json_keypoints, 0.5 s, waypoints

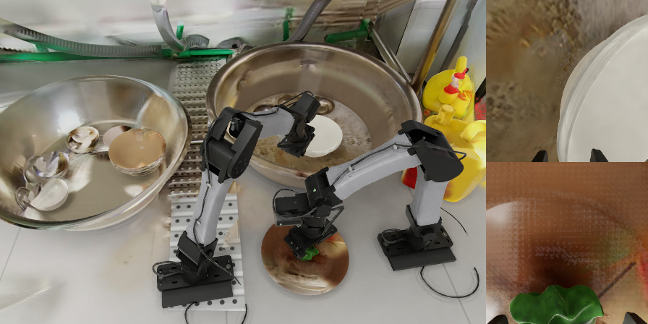R 20 -1 36, 0 -3 -100, 45 -89 2, 83. L 339 -64 91, 37 -36 -86, 61 -60 51, 33. Camera -436 254 944, 65 -11 -75, -16 -99 0
{"right": {"points": [20.9, 1.8, 156.4, -2.8, 44.7, 35.3, 43.6, -47.3, 37.5]}, "left": {"points": [295.6, -20.3, 193.6, 355.5, -79.6, 104.2, 323.5, -47.8, 77.1]}}

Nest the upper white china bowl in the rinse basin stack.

{"right": {"points": [21.2, 3.9, 151.2, -1.9, 49.9, 31.2, 44.4, -42.0, 31.3]}, "left": {"points": [297.3, -20.2, 187.9, 356.2, -79.3, 97.8, 324.7, -47.7, 71.4]}}
